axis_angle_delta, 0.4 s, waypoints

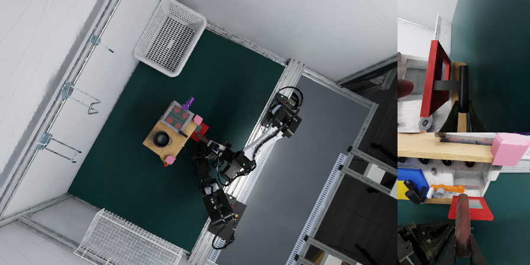R 235 14 132, 86 -10 -50, -10 -99 3, 16. L 282 38 50, 60 -74 -31, -40 6 -92, 14. Camera 286 43 1378, 2 -4 -100, -89 -46 0

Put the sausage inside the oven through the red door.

right position: 2.2 -0.8 0.7; rotation: 0.63 -0.72 -0.30 3.0; gripper: 0.0
left rotation: -0.02 0.43 0.90 0.1; gripper: 1.3
